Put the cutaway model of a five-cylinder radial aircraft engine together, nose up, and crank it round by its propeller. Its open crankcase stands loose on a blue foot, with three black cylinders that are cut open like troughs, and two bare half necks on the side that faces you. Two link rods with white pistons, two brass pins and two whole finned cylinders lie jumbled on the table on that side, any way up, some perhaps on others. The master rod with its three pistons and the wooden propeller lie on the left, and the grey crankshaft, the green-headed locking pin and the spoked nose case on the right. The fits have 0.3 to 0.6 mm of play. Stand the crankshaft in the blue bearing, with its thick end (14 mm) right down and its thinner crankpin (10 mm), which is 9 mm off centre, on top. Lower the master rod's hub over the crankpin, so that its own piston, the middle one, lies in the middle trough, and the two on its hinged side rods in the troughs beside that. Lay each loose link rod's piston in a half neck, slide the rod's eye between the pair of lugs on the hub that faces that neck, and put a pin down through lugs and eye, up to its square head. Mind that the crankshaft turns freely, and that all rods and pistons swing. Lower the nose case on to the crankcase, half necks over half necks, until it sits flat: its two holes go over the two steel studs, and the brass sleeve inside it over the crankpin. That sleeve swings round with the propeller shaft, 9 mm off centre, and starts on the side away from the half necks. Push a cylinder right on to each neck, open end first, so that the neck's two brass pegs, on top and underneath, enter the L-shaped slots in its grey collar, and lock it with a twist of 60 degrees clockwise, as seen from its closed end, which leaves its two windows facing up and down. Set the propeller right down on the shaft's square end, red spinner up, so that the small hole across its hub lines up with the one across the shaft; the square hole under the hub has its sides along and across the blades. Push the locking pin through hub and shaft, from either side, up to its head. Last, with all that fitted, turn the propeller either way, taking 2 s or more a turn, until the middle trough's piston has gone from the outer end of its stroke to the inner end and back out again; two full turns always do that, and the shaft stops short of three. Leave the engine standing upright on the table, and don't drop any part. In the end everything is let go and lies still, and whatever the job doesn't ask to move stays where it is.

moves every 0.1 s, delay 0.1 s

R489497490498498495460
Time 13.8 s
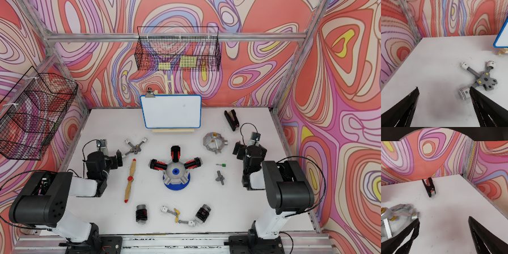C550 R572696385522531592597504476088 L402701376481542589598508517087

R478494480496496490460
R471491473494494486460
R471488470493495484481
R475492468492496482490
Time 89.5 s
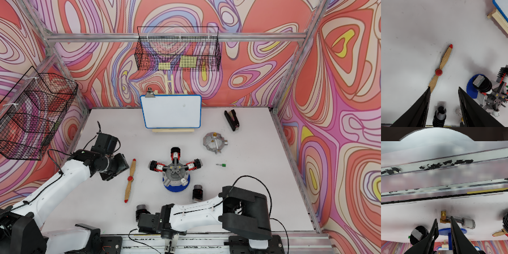C550 R486716302504595530401499514021 L427691347509593536585474546047

R502507500
R501503500
hold
hold
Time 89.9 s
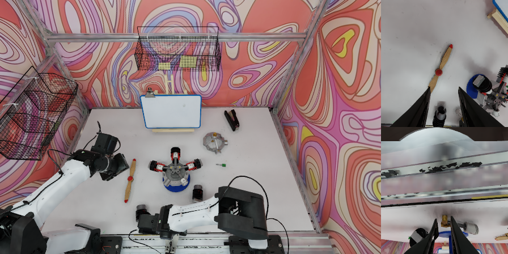C550 R487718302505595530401501514021 L427691347509593536585474546047

hold
R500500500500500500495
R500500500500500500495
R500500500500500500494
R500500500500500500494
R500500500500500500494
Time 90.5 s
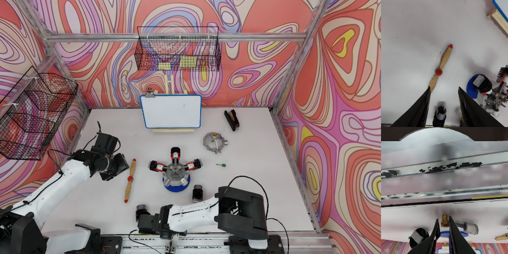C550 R487718302505595530401501514012 L427691347509593536585474546047

R500500500500500500495
R500500500500500500495
R500500500500500500495
R500500500500500500495
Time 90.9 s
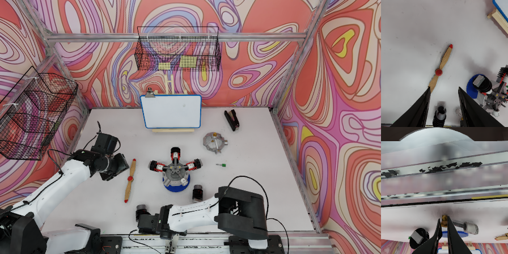C550 R487718302505595530401501514009 L427691347509593536585474546047

R500500500500500500495
R500500500500500500507
hold
hold
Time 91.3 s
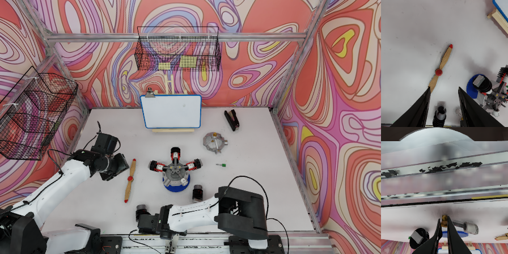C550 R487718302505595530401501514009 L427691347509593536585474546047

hold
R500493501
R500486502
R500481502500503503500
R499477503500506506500
R499476504500511512500
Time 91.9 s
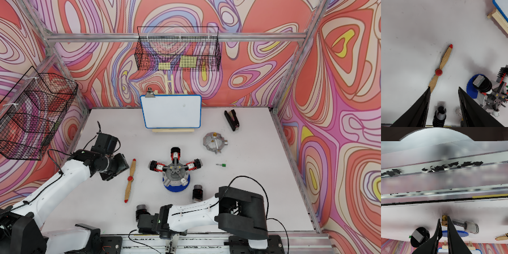C550 R487716302506595530401501515009 L427691347509593536585474546047

R498477505500516517500
R499481506500520520500
R499485506500522522500
R496486507500523523500
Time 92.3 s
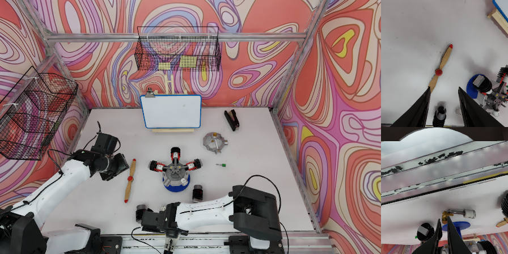C550 R488712303497595531405487528009 L427691347509593536585474546047

R493485507500523525500
R491483508500523526500
R491483509500524526500
R490482509501524526500
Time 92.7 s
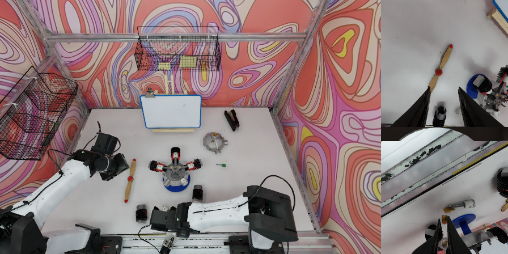C550 R489709303484593534418468548009 L427691347509593536585474546047

R490482509501524527500
R490481510501523527500
R490480510501524527500
R489478512501524528500
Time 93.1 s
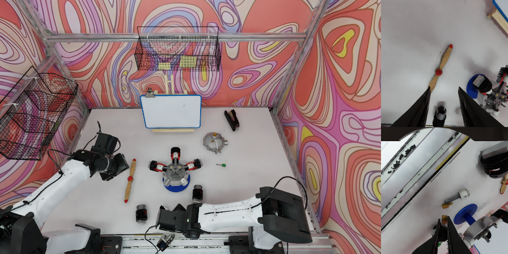C550 R489707305476589538434456561009 L427691347509593536585474546047

R489477512501524528500
R490476512501524528500
R490475513502523529500
R490474514502523529500
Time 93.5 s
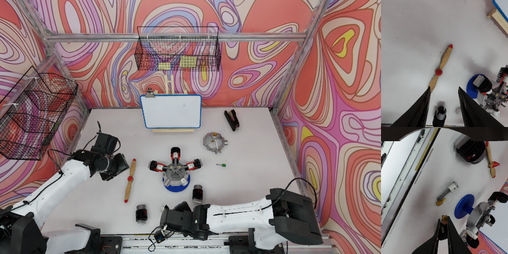C550 R489704308467582547461443572009 L427691347509593536585474546047

R491473515502523529500
R490472517501524529500
R491471519502524530500
R492472520502524530500
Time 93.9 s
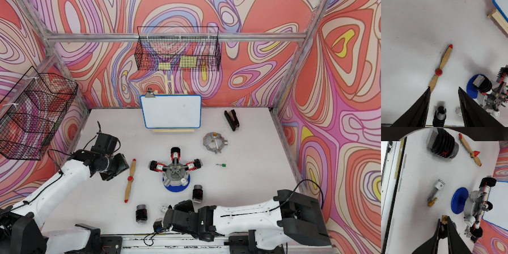C550 R488700311462575554484437576009 L427691347509593536585474546047

R493471521502525530500
R493470522502525530500
R493469522502524531500
R495470524502524531500
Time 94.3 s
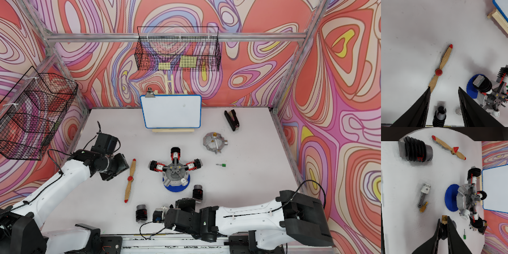C550 R487696316460566564515436575009 L427691347509593536585474546047

R496470525502525531500
R496470527502525531500
R496471527503525531500
R497474528503525531500
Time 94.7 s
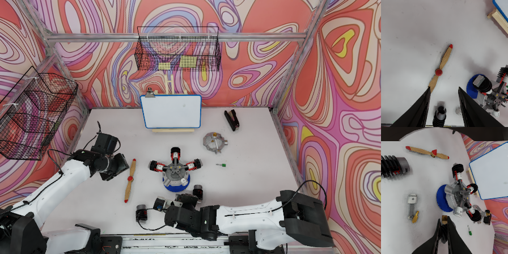C550 R487691322462556573544441568009 L427691347509593536585474546047

R497477528503525530500
R498480529503524530500
R498480529503524530500
R498479530504524531500
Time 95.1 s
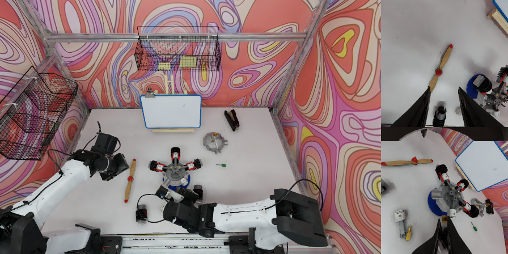C550 R487690329468549581567451556009 L427691347509593536585474546047

R497478529504524532500
R497477530504524532500
R496475530504524533500
R495474529505524532500
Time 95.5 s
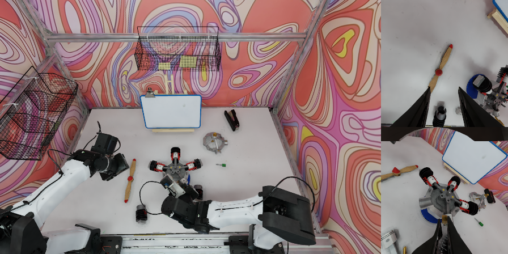C550 R488690336477543587585465540009 L427691347509593536585474546047

R495475528505523531500
R496478526505521529500
R498480525505520528500
R499481519505515523500
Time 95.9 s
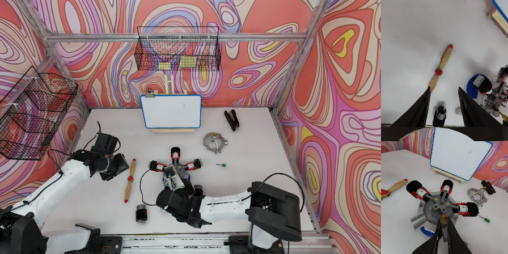C550 R487689341485538591595479525009 L427691347509593536585474546047

R499481517505514521500
R498482516505513520500
R497483515505511517500
R498485514504510516500
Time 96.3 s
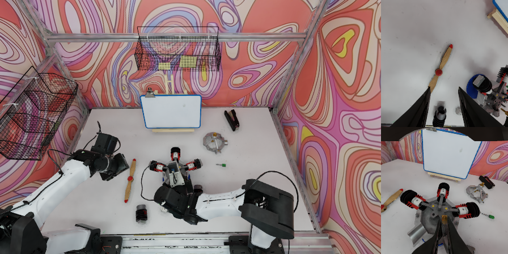C550 R487689345490536593598490515009 L427691347509593536585474546047

R499486513504510515500
R498487512504509513500
R499489510504507511500
R500492508504505509500
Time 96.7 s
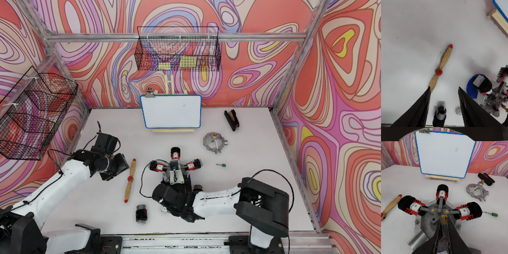C550 R487689346492535593599495510009 L427691347509593536585474546047

R500492507504504508500
R500491507504504508500
R501491506504504507500
R502491506504504507500
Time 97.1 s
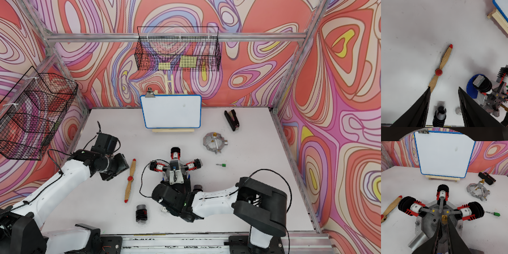C550 R486689346492535593599496510009 L427691347509593536585474546047

R502491506503504506500
R503492505503504506500
R503493504503504505500
R501494503502502504500
